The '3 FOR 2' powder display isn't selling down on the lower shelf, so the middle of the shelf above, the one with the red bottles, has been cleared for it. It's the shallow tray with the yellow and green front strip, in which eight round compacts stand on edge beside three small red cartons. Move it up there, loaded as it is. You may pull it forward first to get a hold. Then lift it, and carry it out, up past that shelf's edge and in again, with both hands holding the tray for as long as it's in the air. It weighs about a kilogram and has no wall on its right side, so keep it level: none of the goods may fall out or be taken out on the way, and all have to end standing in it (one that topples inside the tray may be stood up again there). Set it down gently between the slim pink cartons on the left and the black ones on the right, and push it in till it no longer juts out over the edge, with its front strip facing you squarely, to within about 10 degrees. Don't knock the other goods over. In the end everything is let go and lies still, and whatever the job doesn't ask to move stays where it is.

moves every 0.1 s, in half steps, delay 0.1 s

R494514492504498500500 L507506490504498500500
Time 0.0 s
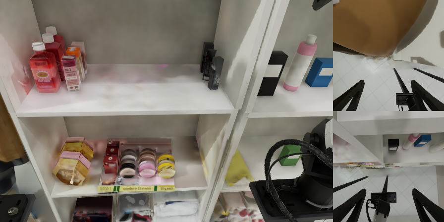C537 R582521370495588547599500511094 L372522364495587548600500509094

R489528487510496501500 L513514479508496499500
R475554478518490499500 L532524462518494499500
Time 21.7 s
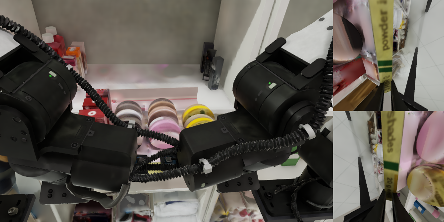C537 R528587326492585552486448584013 L469587319495587550509550414013

R504504500
R504504500
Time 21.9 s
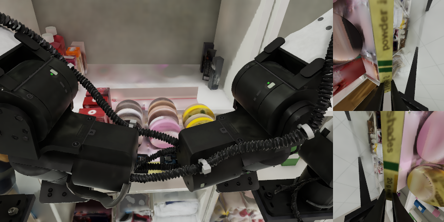C537 R528588326493585552487448584013 L469587319495586550508551414013

hold
hold
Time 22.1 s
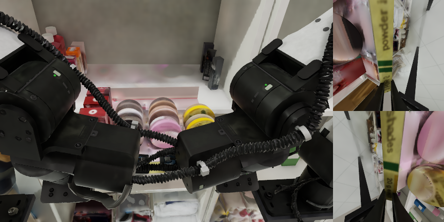C537 R528588326494585552487448584013 L469587319494586551508551414013

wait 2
R499502512 L499502514
R498502526 L498502528
R493504551 L493504555
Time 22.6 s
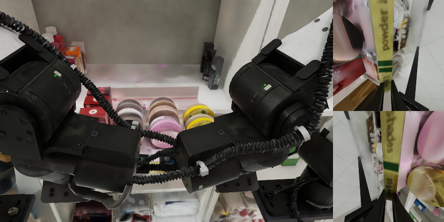C537 R528588328495585552488448584013 L469587320494586551508551415013

R491504571 L493506571
R489504583498494502490 L491506583498504496490
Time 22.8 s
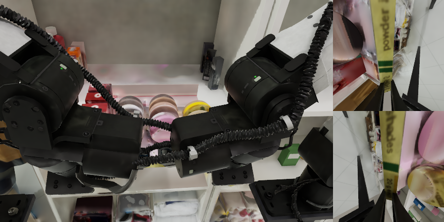C537 R528588333498586552488448585013 L469587326492585551509552415013

R488508587500492504490 L487510585498506496490
R486510569500490506490 L488510569498508496490
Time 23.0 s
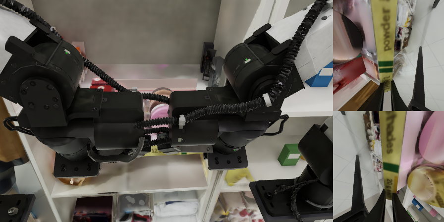C537 R527587340499586551488449585013 L468587333492586551509552415013

R486512567500490506490 L488512567498508494490
R487512571498490506490 L487514571498506494490
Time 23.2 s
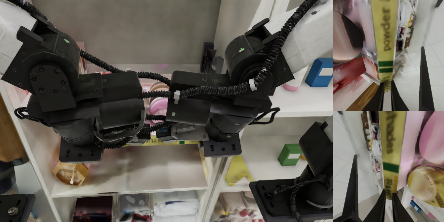C537 R526588346499585552489448585013 L467587339491585552509552415013

R486512563498490506490 L488514561496508494490
R486516563496490506490 L488516563494508494490
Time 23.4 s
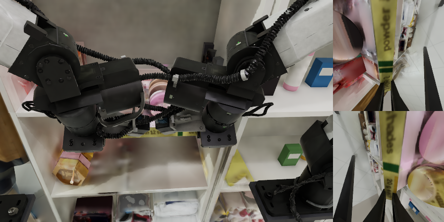C537 R525587354498585553489447584013 L466586347491584553509554416013

R486520565494490504490 L488520563492506495490
R488520557492490503490 L493524555490506493490
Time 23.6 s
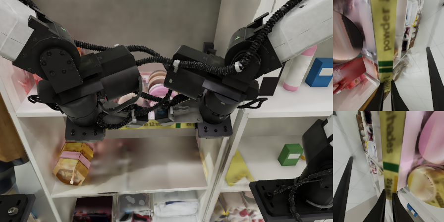C537 R524587359496585553489447584013 L465586352491584554508554417013

R490518561494490500490 L496522560490506493490
R488514567494492502490 L496516566492506493490
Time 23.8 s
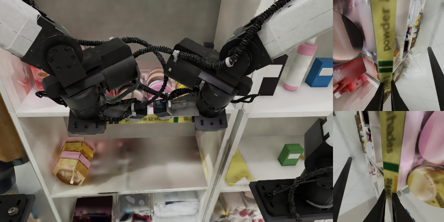C537 R523588364497585552489448585012 L465587357491584553508553416013

R490512561496492502490 L496514562492508493490
R488510567496492502490 L494512567494508492490
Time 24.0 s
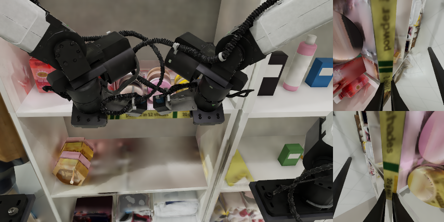C537 R523589370497586551489449585012 L464588363491585552508552415013

R487508573498492502490 L495512572495506492490
R488508567498492502490 L494512567495506492490
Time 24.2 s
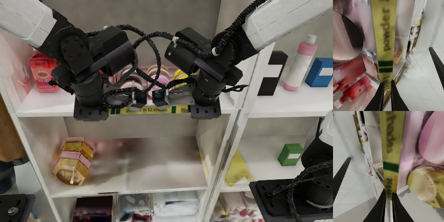C537 R522590376497586550489450586012 L463589369491586551508552415013

R488506569500492502490 L496510568497508492490
R489504571500492504490 L494506570497508492490
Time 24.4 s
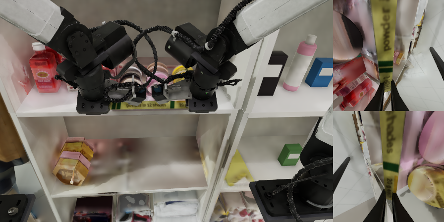C537 R521590381497587550489450586012 L462589374491586550509551414013

R487508571500492504490 L495510572497508492490
R486512567500492504490 L496514568497508492490
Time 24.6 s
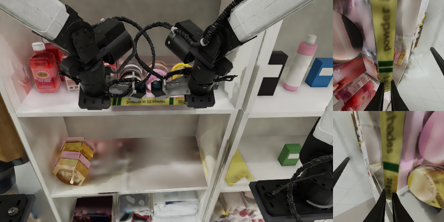C537 R520591387497587549489451587012 L462590380491586549509550414013

R491510543502492504490 L499512544499508492490
R490514533500492504490 L500516534497508492490
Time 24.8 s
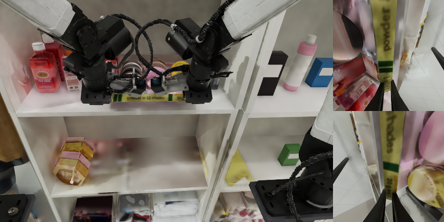C537 R520593391497588548489452587012 L461591384491587549509549413013

R492514531500492504490 L500518530497508492490
R492512529502492504490 L502516530499508492490
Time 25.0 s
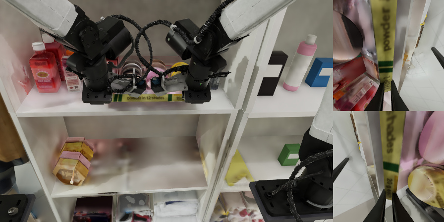C537 R520594392497588547489453588012 L461593385491588547508548413013

R492512527502492504490 L502516528499508492490
R491510523502492504490 L502514524499508490490
